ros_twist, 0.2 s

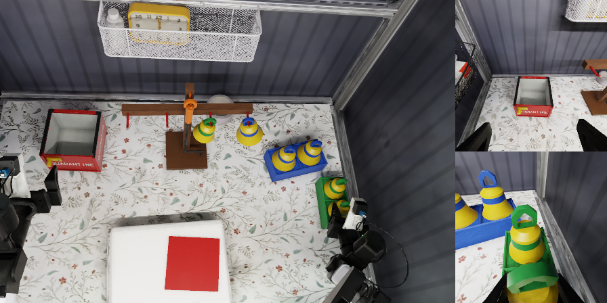R 334 -496 94, 93 -13 -34, -14 -99 -1, 46. L 357 305 337, 93 0 -36, 0 -100 0, 92. Camera 2 -2 1205, 42 -13 -90, -6 -99 12

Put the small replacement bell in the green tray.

right_twist: {linear: {x: 0.000, y: -0.001, z: -0.020}, angular: {x: 0.00, y: 0.00, z: 0.00}}
right_gripper: {position: 0.000}
left_twist: {linear: {x: 0.000, y: 0.000, z: 0.000}, angular: {x: 0.00, y: 0.00, z: 0.00}}
left_gripper: {position: 0.092}
